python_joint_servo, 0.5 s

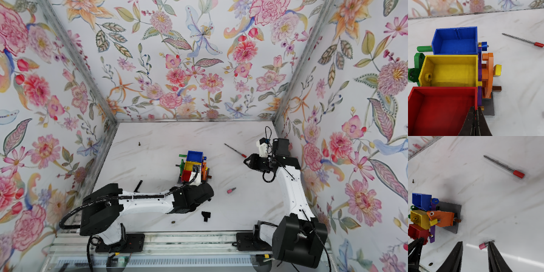R joints -12 71 57 -48 -32 5, 300 -277 189, 50 43 -75, 0 -86 -50, 31. L joints -71 99 59 -12 -47 -45, 249 -32 125, 83 -14 -54, -17 -99 -1, 3. Camera -120 -61 901, 64 0 -77, -1 -100 0
right.servo_j([-0.217, 1.236, 0.991, -0.839, -0.558, 0.079])
right.gripper.move(0.031)
left.servo_j([-1.233, 1.737, 1.022, -0.217, -0.826, -0.778])
left.gripper.move(0.003)

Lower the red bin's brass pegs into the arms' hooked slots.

left.servo_j([-1.236, 1.745, 1.049, -0.252, -0.828, -0.794])
left.gripper.move(0.000)
